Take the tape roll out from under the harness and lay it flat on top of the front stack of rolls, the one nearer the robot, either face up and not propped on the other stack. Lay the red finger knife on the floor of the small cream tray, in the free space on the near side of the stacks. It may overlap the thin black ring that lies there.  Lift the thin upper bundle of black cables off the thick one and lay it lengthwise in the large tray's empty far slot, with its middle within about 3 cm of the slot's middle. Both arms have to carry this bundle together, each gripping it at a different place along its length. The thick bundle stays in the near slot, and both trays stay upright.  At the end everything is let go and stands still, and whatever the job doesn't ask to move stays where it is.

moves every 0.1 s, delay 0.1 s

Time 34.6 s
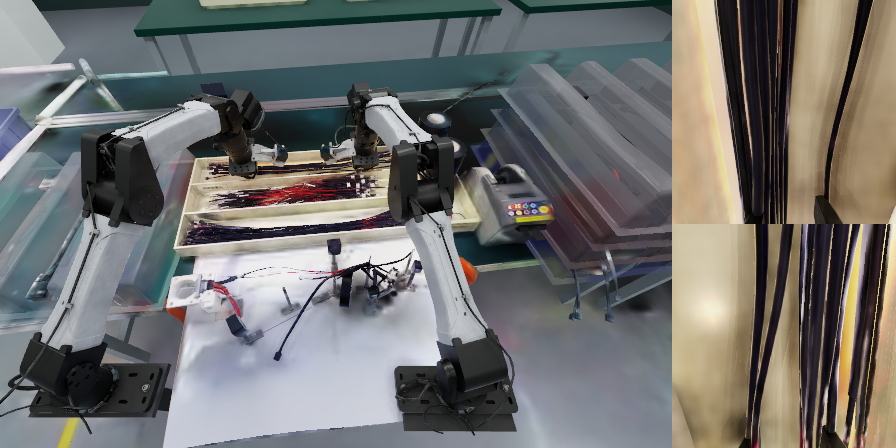C554 R516647408496596528490472595042 L439648399495596527511527404036

R503500498 L497499500
R503501498 L497499500
R503500498 L497499500
R503479491503500498500 L498480494503500502500
R503457485506500499500 L498462489506500502500
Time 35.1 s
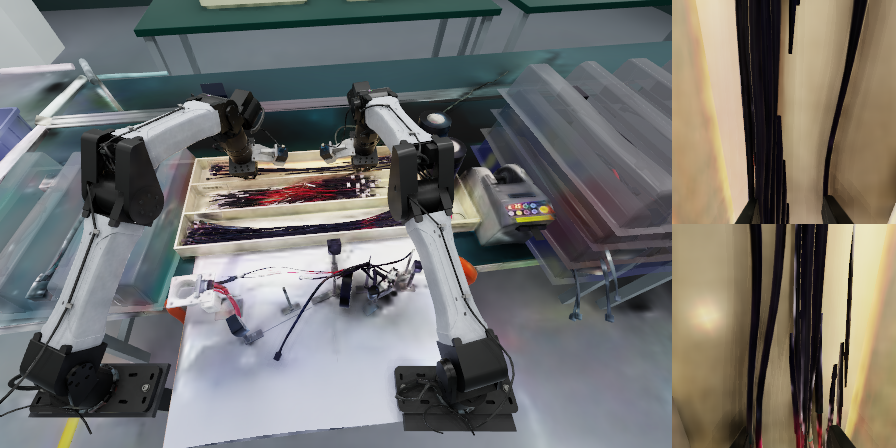C554 R517647408496596528490472595043 L439648399495596527511527404037

R501439475508504502500 L494445482508500502500
R498429467507508505500 L494427481512500501500
R494441466505512508500 L491431478511500500500
R491456468503515511500 L485446475509499500500
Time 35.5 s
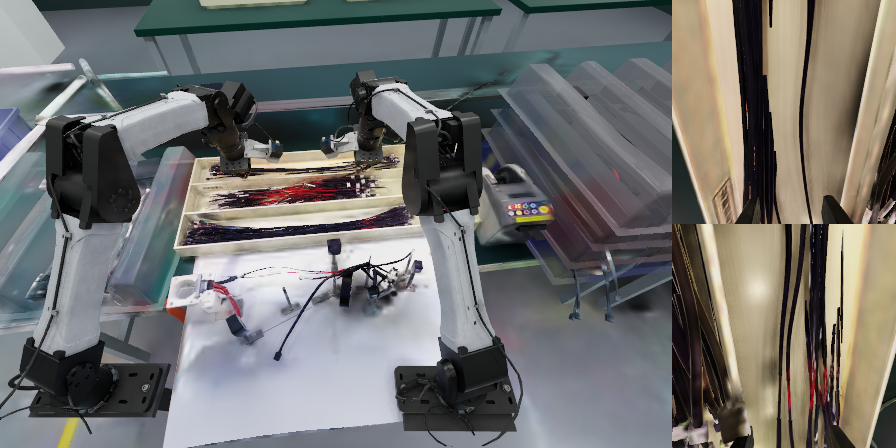C554 R518631397496595532496468594042 L437633392494595532510532406036

R491471476501515511500 L483465476505499501500
R492476476500516512500 L479474474503499501500
R491474475500516513500 L478474473503500501500
R491472475501515512500 L478473474503500501500
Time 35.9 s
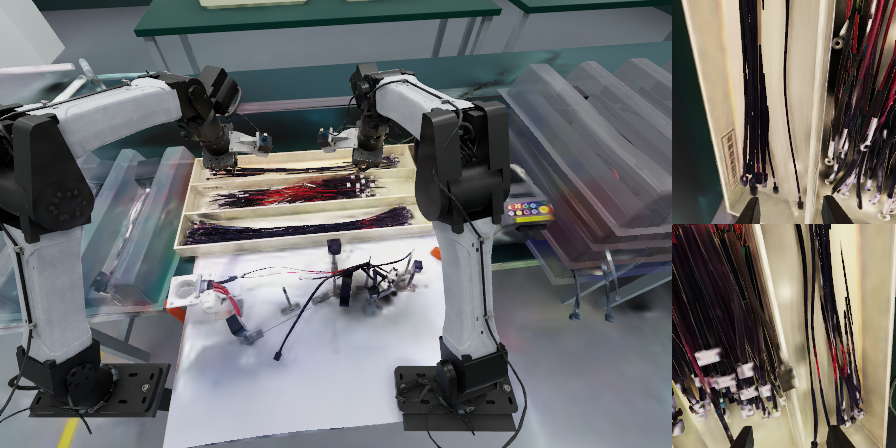C554 R517627387493595530513471595042 L433626382494594532510533406037

R489466476502516513500 L476467475505500500500
R488466475502516514500 L475466473505500500500
R490470476501515513500 L476472473503500501500
R490470472501517515500 L483479483
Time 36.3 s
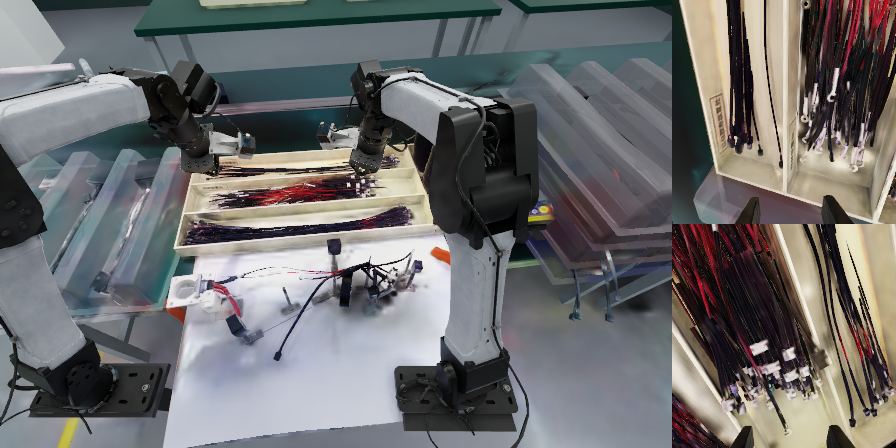C554 R515621378489595530530475592042 L426618374494593535511536407037

R489469468500519516500 L490489491
R491474474500515513500 L493497493
R489471475501516514500 L493499493
R489472471500517515500 L493499493
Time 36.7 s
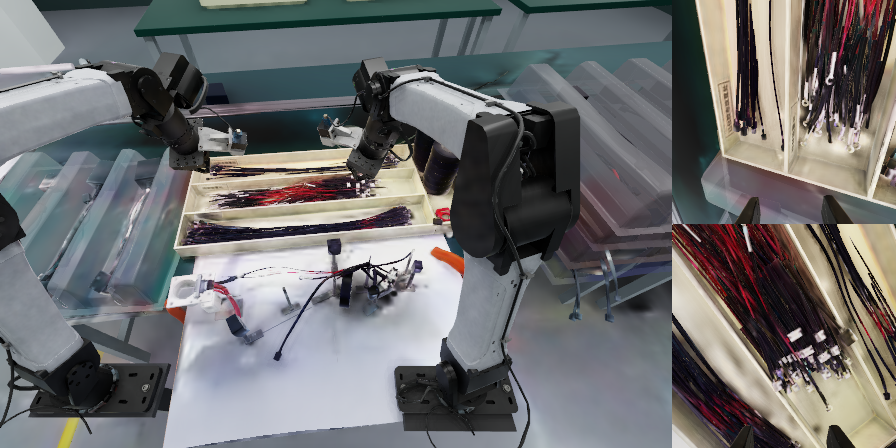C554 R514615370483594531547480586042 L425615374494593537511537408037

R492478474499514512500 L494499493
R490474473500515513500 L494497495
R490473470500518514500 L496494497
R492479472500515512500 L497494499
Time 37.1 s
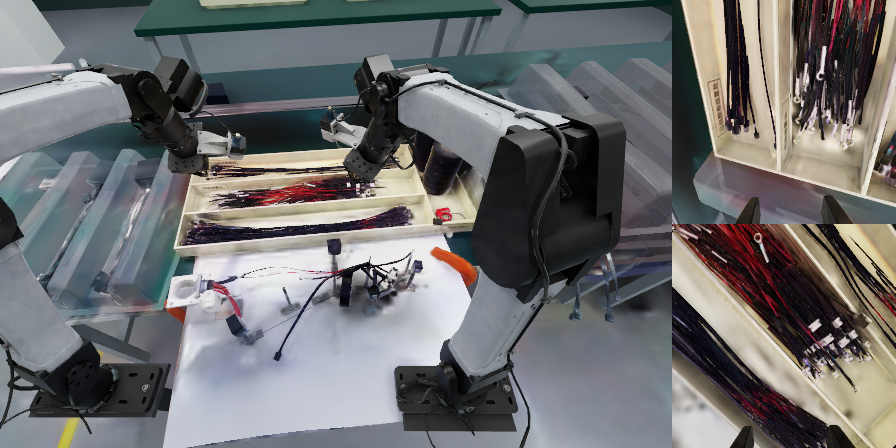C554 R512611360479593531562488578042 L424616372494593536510536407037

R491477470502516512500 L499497500
R491478468502518512500
R492483472502516510500
R493482472504518509500
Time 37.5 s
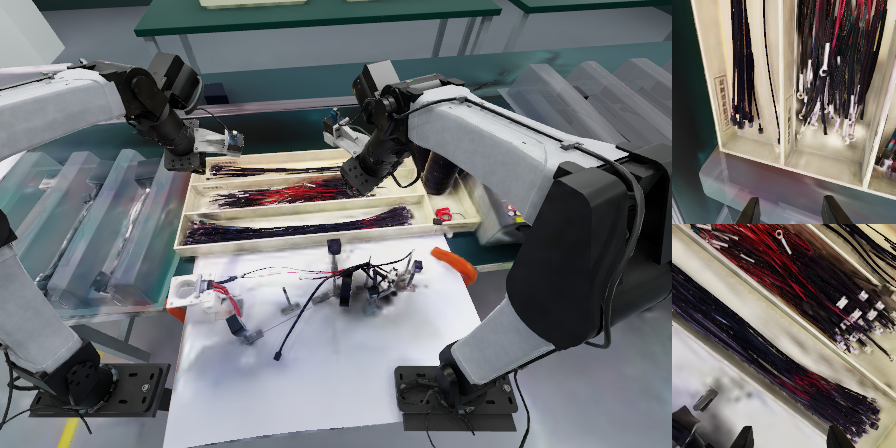C554 R510607348475591532573496568042 L424614372494593537510537408037

R494483471506521508500
R496487473506519506500
R496486472507521505500
R498487473509524505500
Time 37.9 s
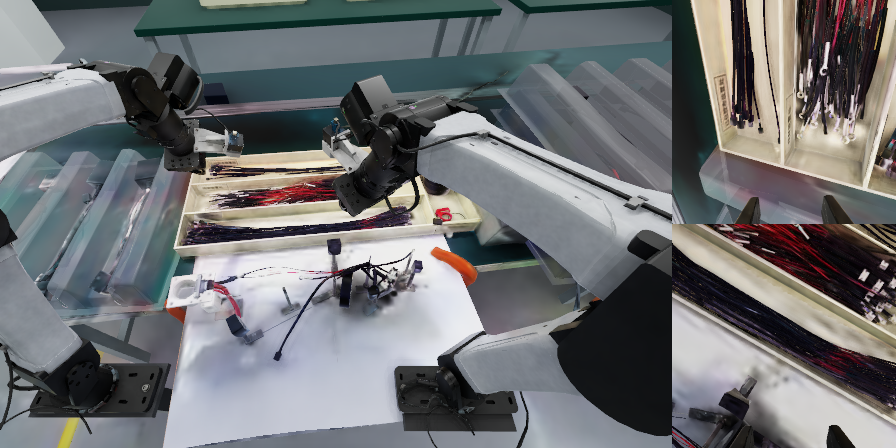C554 R507605336476589538583499556042 L423614372493593537510537408037

R499491476508522504500
R500490474509523504500
R502490474510526503500
R503492476509523502500
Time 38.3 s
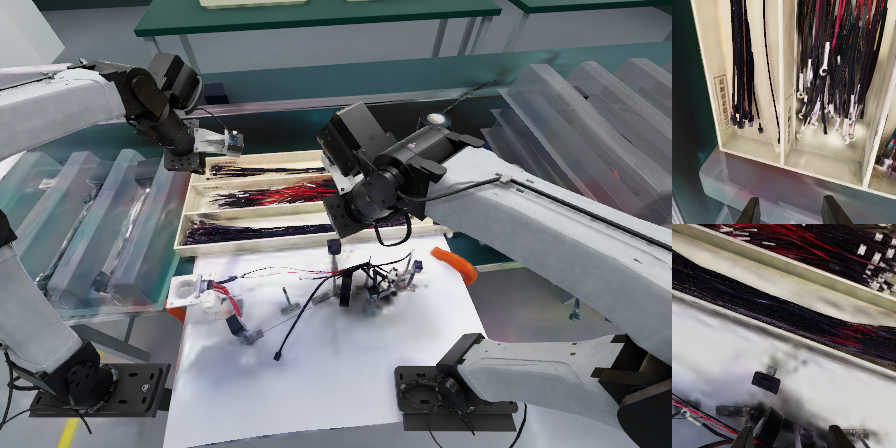C554 R504604324481587546591498542042 L423614372493593537510537408037

R505493473509525502500
R508493471509527502500
R509494474508525502500
R510496472509526502500
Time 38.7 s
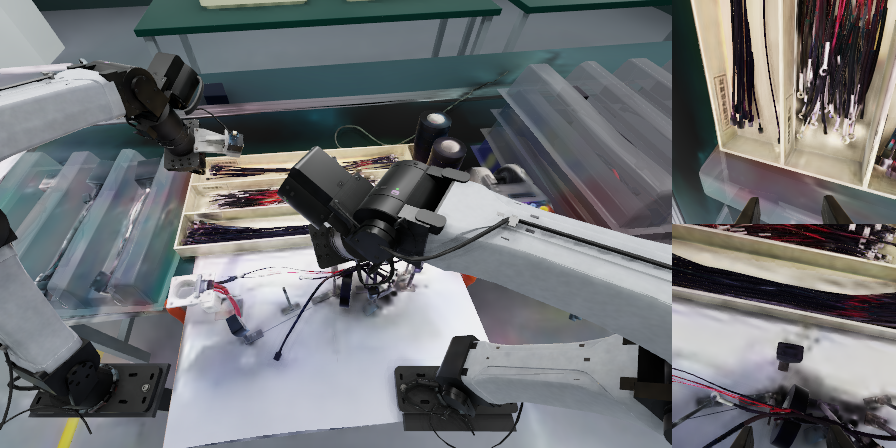C554 R501604311487584552596498528042 L423614372493593537510537408037

R512498472510529502500
R512499475509526501500
R511509480509525501500
R511515485509524502500
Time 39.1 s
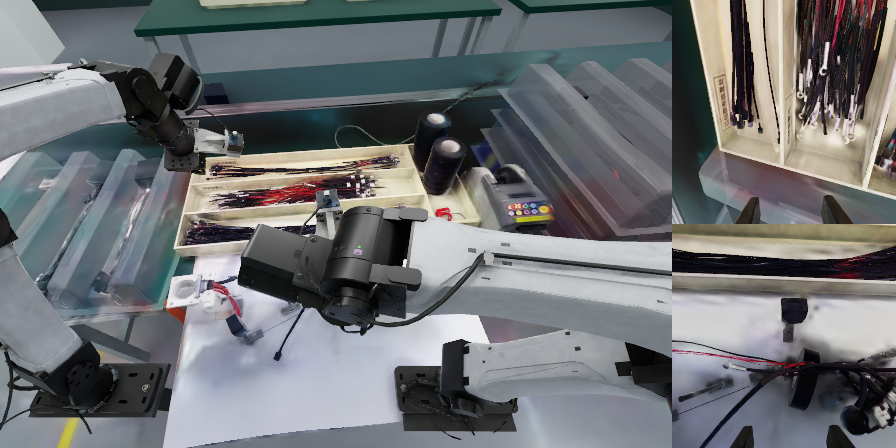C554 R501607300498582557600497509042 L423615372493593536510537408037

R510519486510522502500
R509514491508516501500
R509512499508512502500
R508511504507509502500
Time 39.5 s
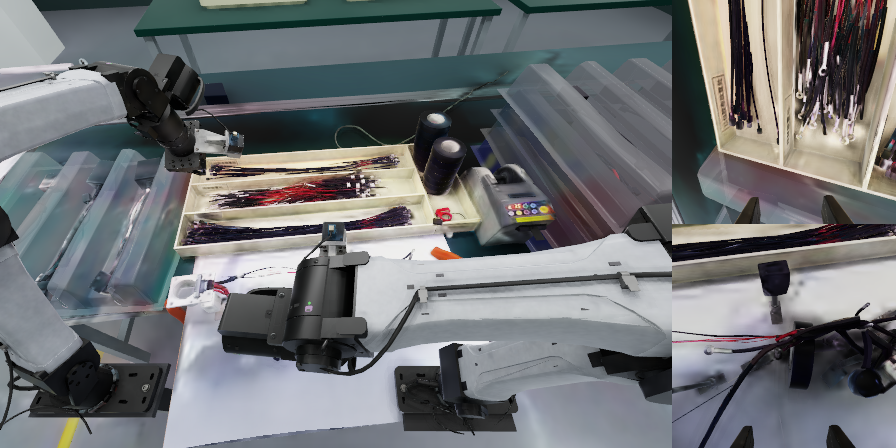C554 R501615295506581559600498493042 L423615372493593536510537408037

R507513504506506501500
R503511504506504500500
R500508504506502501500
R500506504506502501500
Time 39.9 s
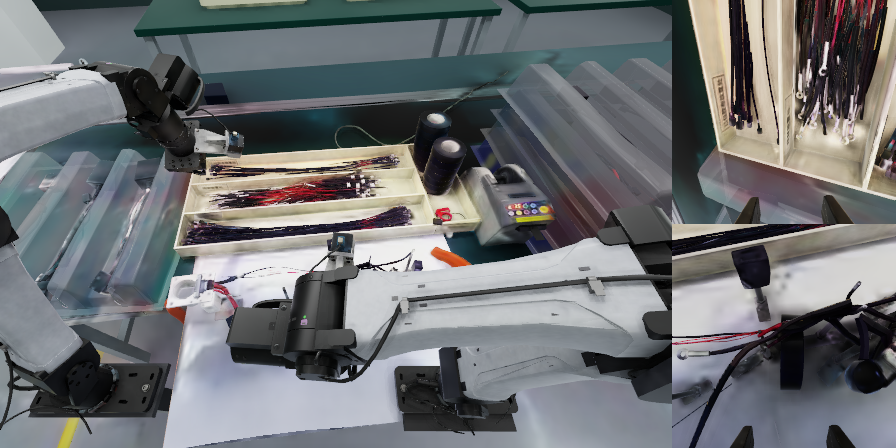C554 R503620294509580559599498487042 L423615372493593536510537408037

R501505504506501500500
R501504504505501500500
R501504504505501500500
R502503504505501500500
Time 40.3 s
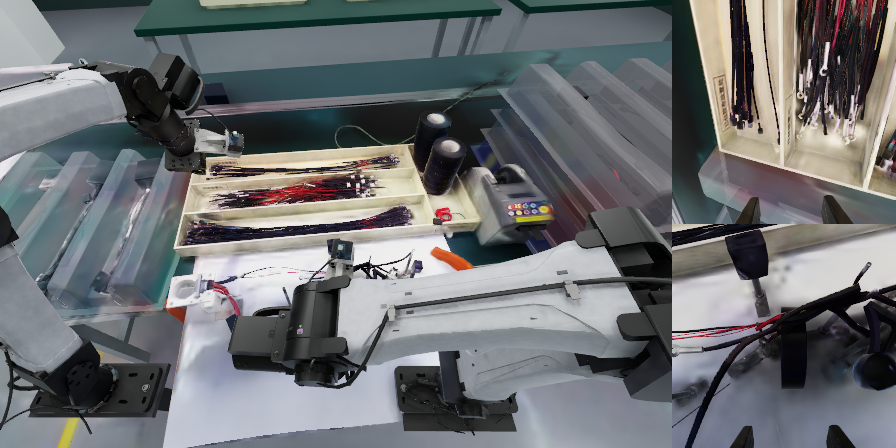C554 R503623294510580559599499485042 L424615372493593536510537408037

R502501504505500499500
R502498505505500499500
R502496505505500499500
R502496505505500499500
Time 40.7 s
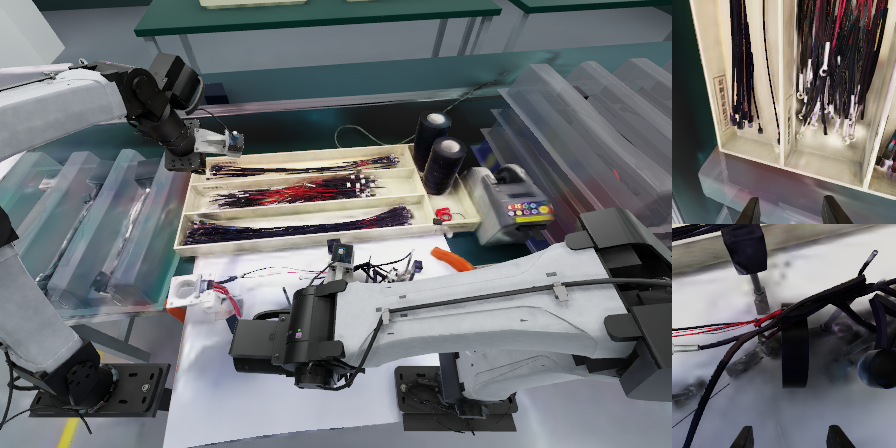C554 R502625294509580559599500485042 L424615372493593536510537408037

R503496505505499498500
R503496505505499498500
R503496505504499498500
R503497504503500499500
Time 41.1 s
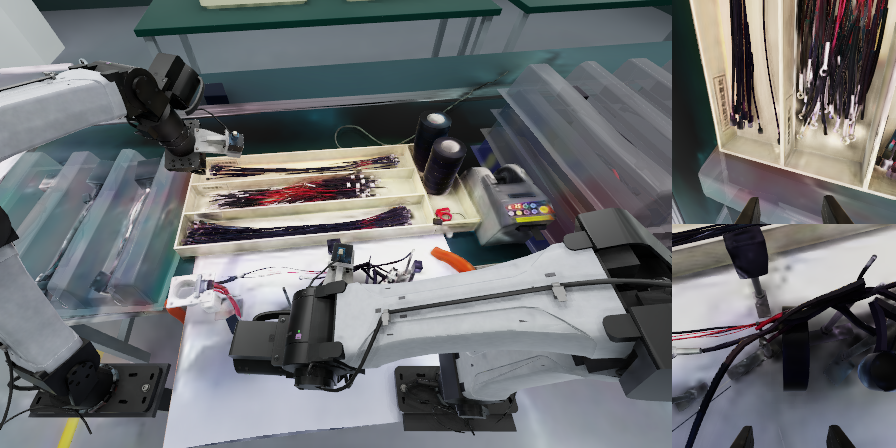C554 R502624294509578561599500485042 L424615372493593536510537408037

R502498502
R502499501
R502499500
hold
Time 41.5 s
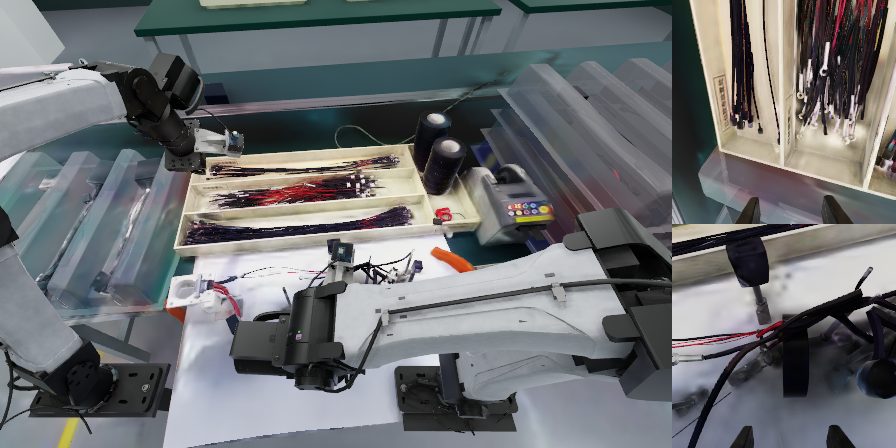C554 R503624295510577563599500485042 L424615372493593536510537408037

hold
hold
hold
hold
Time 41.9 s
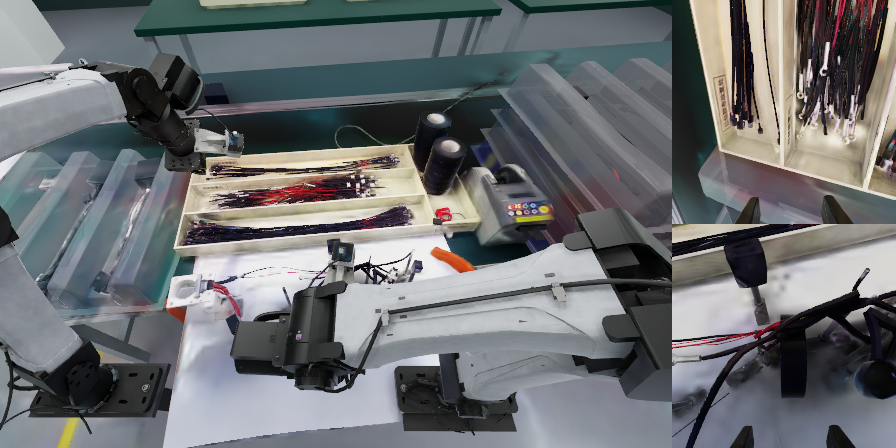C554 R503624295510577563599499485042 L424615372493593536510537408037

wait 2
R500508507
R501514512500499500500
R499516514
R495513514
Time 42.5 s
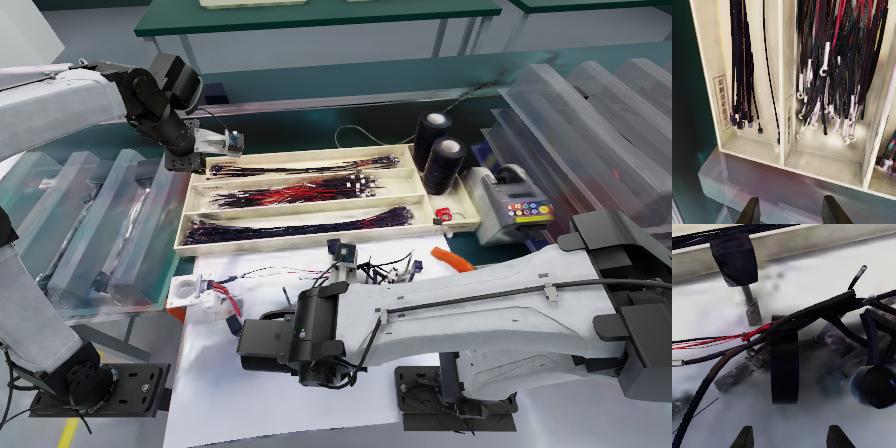C554 R506627297513577562599496484042 L424615372493593536510537408037

R491510513500498503500
R491509512501498503500
R492509511501498503500
R492508509501498502500
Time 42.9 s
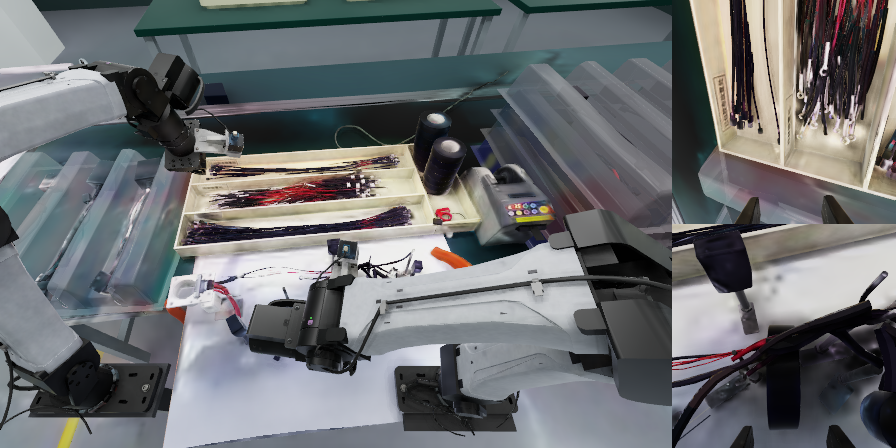C554 R505630300512577562599497485042 L424615372493593536510537408037

R494507509
R496507508
R499508508
R498505507
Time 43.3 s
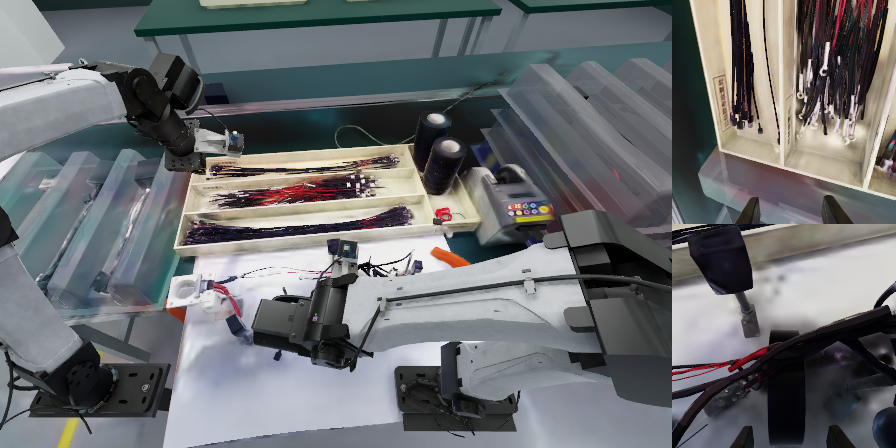C554 R506633301511577562599497485042 L424615372493593536510537408037

R495502506
R493499504
R494499504
R495499504
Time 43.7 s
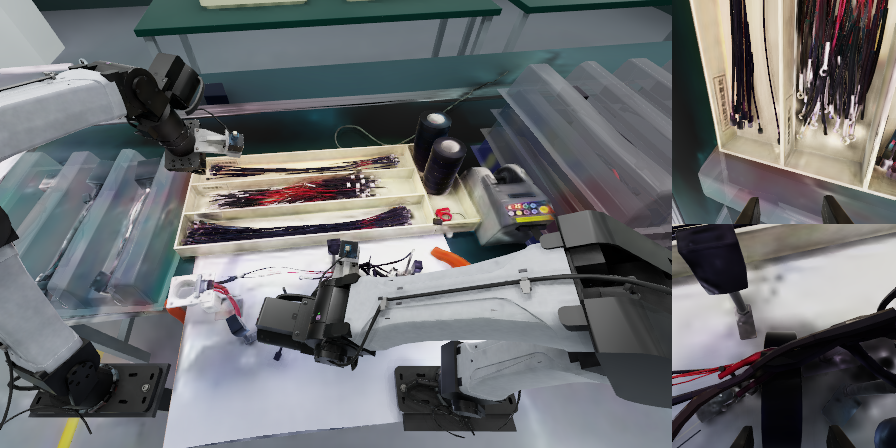C554 R506633302511577562599497486042 L424615372493593536510537408037

R495499504
R496499503
R497500502
R498500501
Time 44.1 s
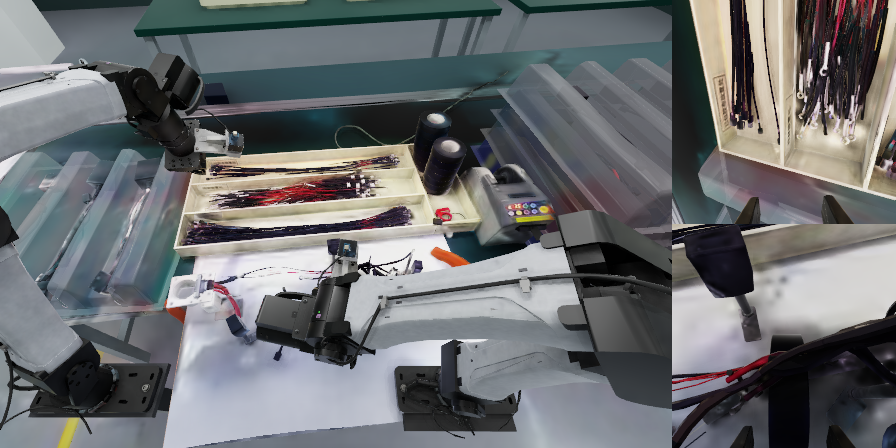C554 R505633302510577563599499486042 L424615372493593536510537408037

hold
hold
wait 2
R500500500499500500491
R500500500499500500491
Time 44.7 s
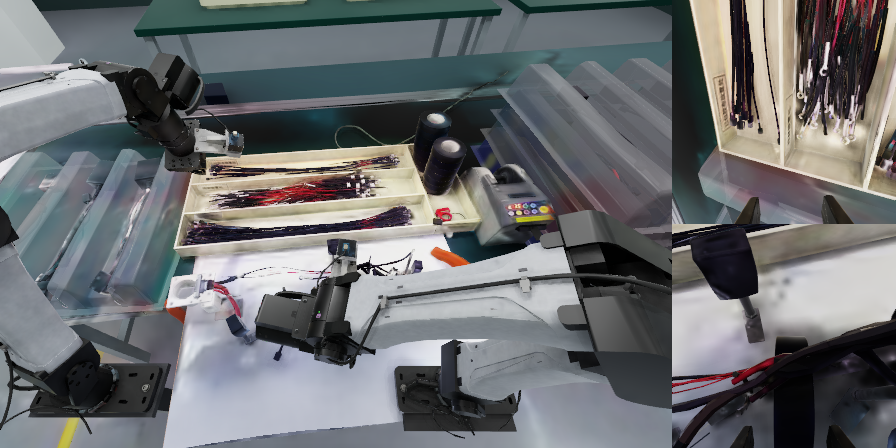C554 R505633303509577563599499486039 L424615372493593536510537408037

R500500500500500500482
R499500499500500500482
R499500499500500500482
R500500499500500500486
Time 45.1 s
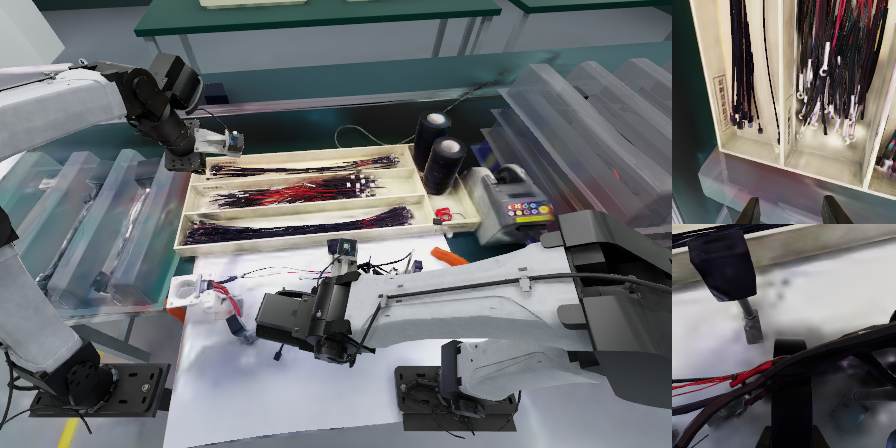C554 R505633303510577563599499486020 L424615372493593536510537408037

R500500500500500500491
R500500500500500500491
R501500495500500500491
R501499490
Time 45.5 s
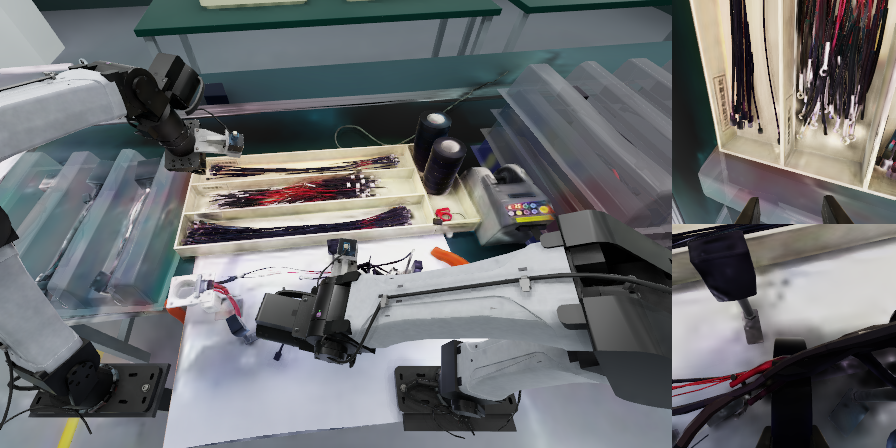C554 R505633303510577563599499486020 L424615372493593536510537408037

R503499486
R504498484
R507497476
R509495467
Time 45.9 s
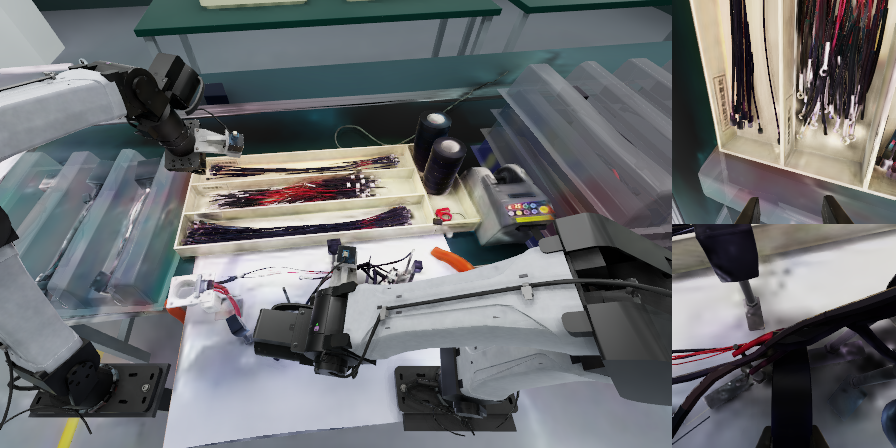C554 R505633298508577563599499488020 L424615372493593536510537408037

R509478469502501500490
R509461476504501500490
R509441488507500500490
R511429496510498499490
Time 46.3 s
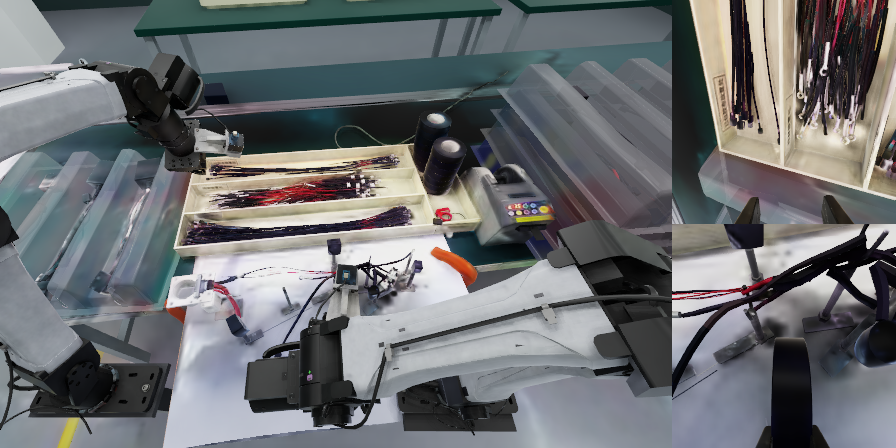C554 R504625288504576565600501492020 L424615372493593536510537408037

R516423505513498498490
R520422511515498497490
R529433523517502500490
R536442534519506505490
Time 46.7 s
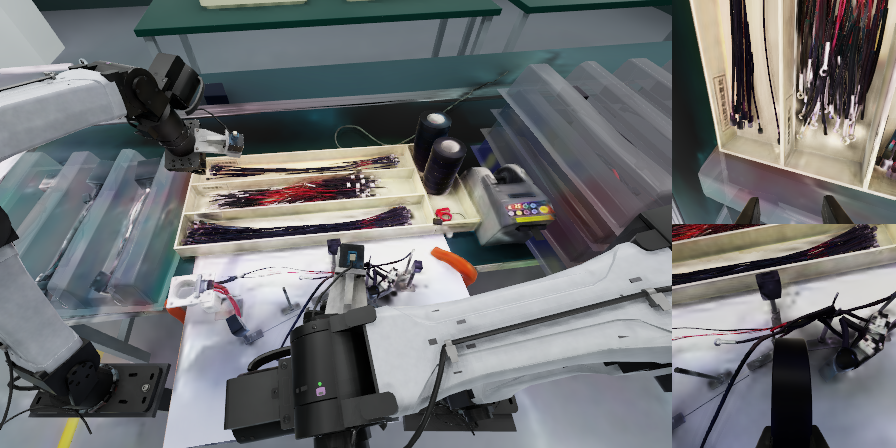C554 R505604289500569572600507494020 L424615372493593536510537408037

R540457540518510509490
R537466542517512512490
R527479531514508508490
R522484530513507508490
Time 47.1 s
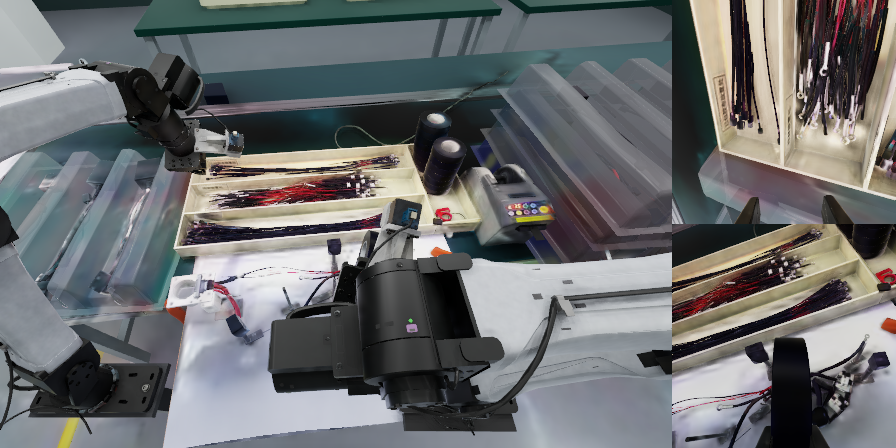C554 R516593300502559581596522482020 L424615372493593536510537408037

R519484532513507511490
R516485528512506510490
R516482529513506512490
R514482531513506512490
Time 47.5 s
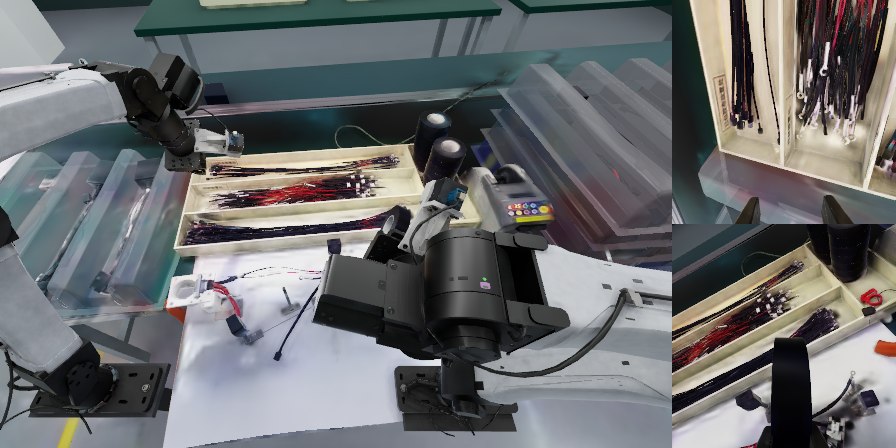C554 R524591308503552585591534476020 L424615372493593536510537408037

R510485527512505511490
R510482529512505512490
R508481532513504515490
R505485528511503514490
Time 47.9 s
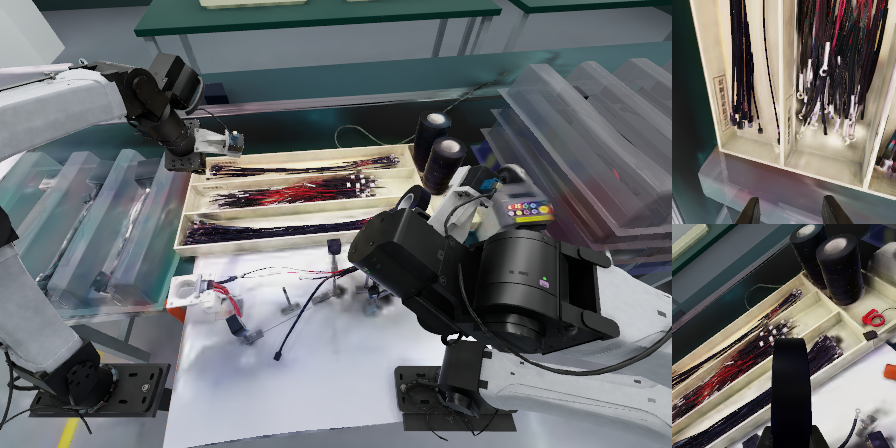C554 R532588317509543590583546469020 L424615372493593536510537408037

R504484530512500516490
R502481533514498519490
R501482528513498517490
R500480530516496519490
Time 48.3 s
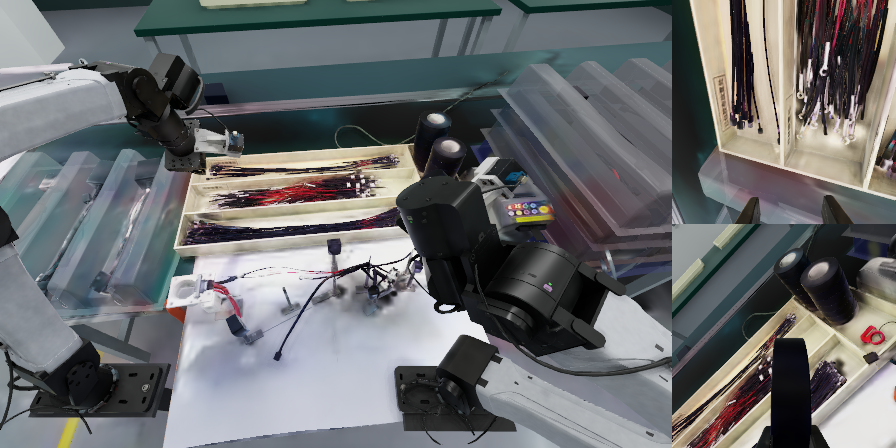C554 R541589326516538591573557462020 L424615372493593536510537408037

R498478534519494522490
R499479529517495519490
R500476531520494520490
R498474535523492522490
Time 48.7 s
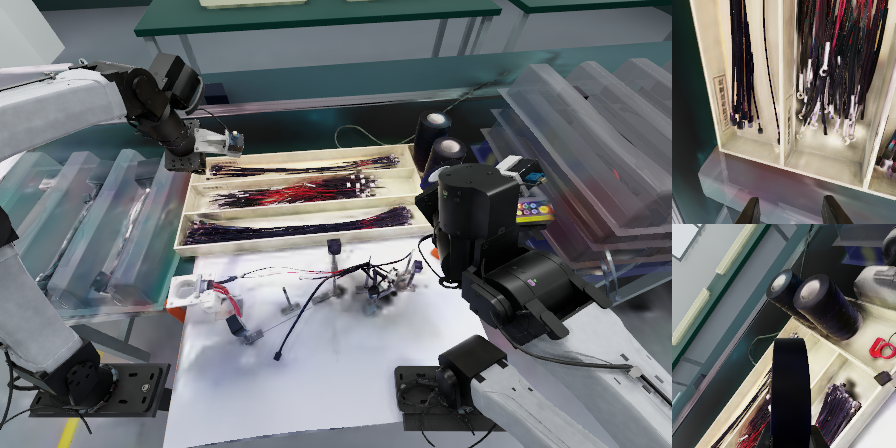C554 R544589333513533593562570466020 L424615372493593536510537408037

R507478540525494524490
R509477542527493525490
R505471542530491526490
R504464541534491526490
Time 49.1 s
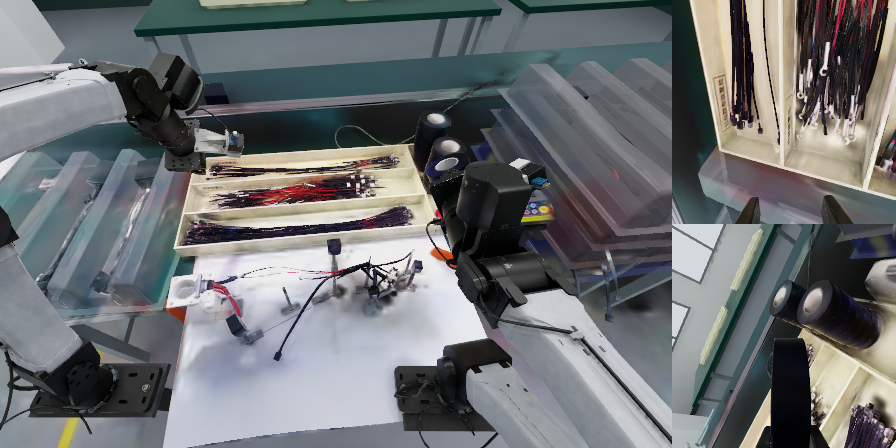C554 R553596345514528595544584469020 L424615372493593536510537408037

R506460540535491525490
R508460539535492524490
R503452528532492518490
R502454525528493515490
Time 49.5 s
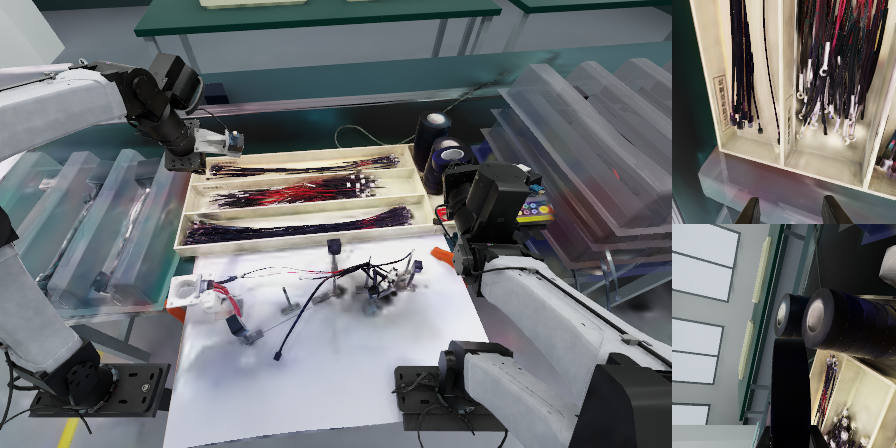C554 R560601358511518598522595479020 L424615372493593536510537408037

R502457522525493513490
R503463520520494511490
R504465519517495509490
R502459517518494507490
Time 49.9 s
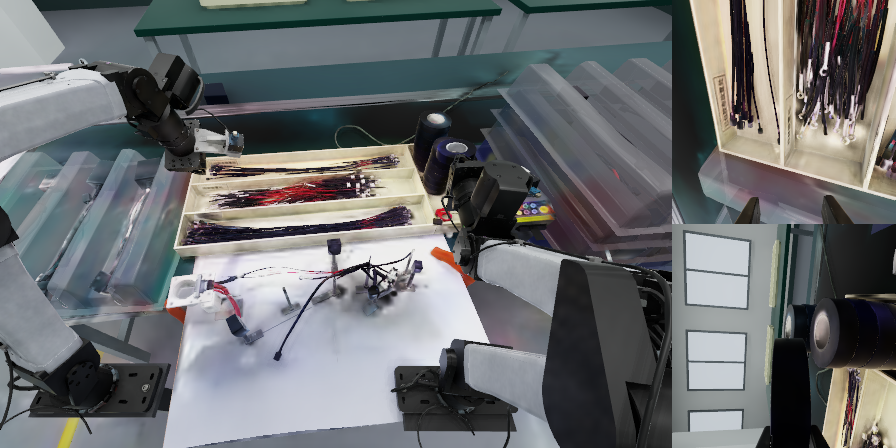C554 R563603363509514599509598485020 L424615372493593536510537408037

R501461517517494505490
R501465515515495504490
R499467513514495503490
R499466512514495502490
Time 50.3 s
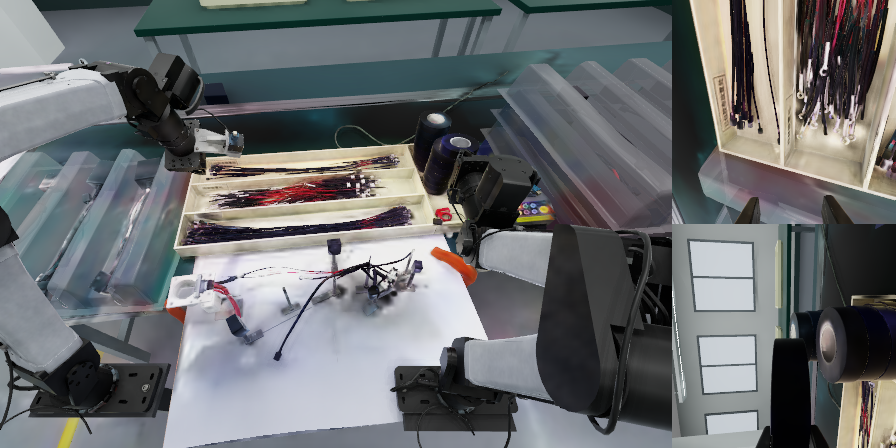C554 R565603367508513599502599487020 L424615372493593536510537408037

R499466511513495501490
R499466511513495500490
R499467511513495500490
R498468510512495499490
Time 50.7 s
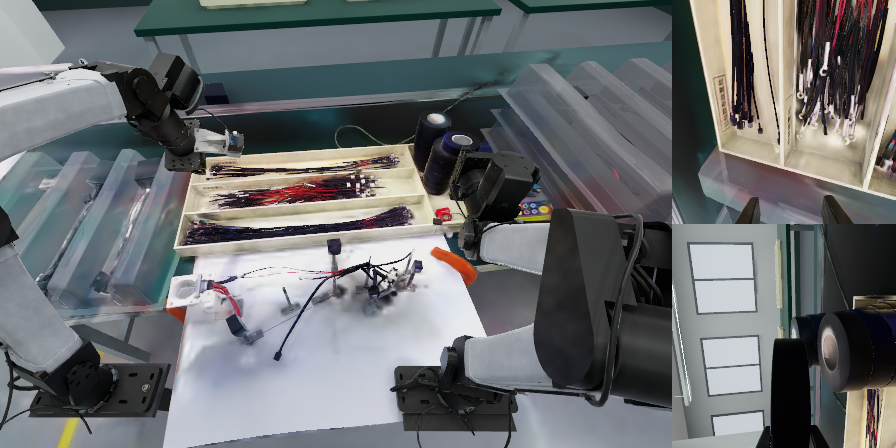C554 R567603369508513599498599487020 L424615372493593536510537408037

R497468507512495499490
R495466506513495498490
R495467505513496498490
R495467505513496497490
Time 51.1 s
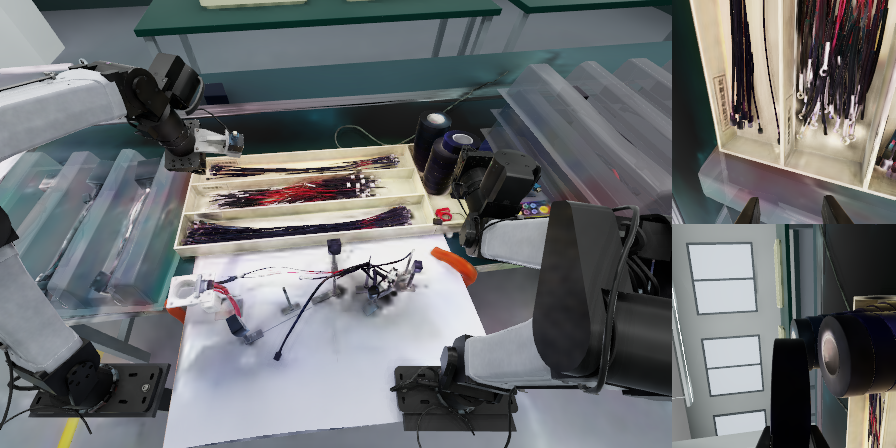C554 R567603370508513599497599487020 L424615372493593536510537408037

R495467505513496497490
R495469504512496497490
R497475502509497498490
R498484501506499498490
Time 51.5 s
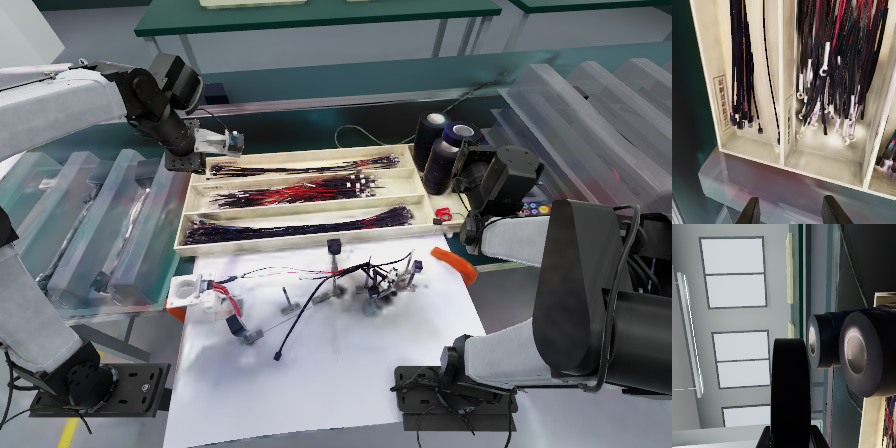C554 R566597371504505600499600495020 L424615372493593536510537408037

R500491500504500499490
R500494499
R500497499
hold
